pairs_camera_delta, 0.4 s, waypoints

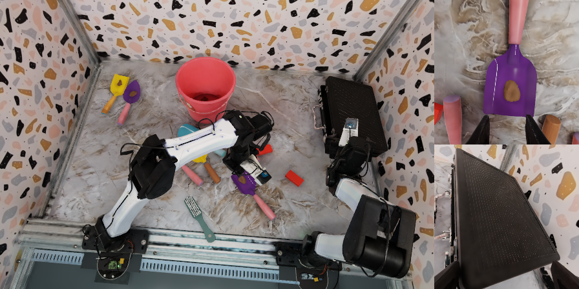R 453 -19 885, 49 -51 70, 86 15 -49, 92. L 86 87 874, 15 60 79, -75 59 -30, 32. Camera 891, 2 -46 -89

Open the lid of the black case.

R: position x=-27 y=+7 z=-5 rotation rx=-2.3 ry=+4.2 rz=-14.9 grip=-1 | L: position x=-3 y=+5 z=+5 rotation rx=-1.5 ry=-0.8 rz=+0.4 grip=+1
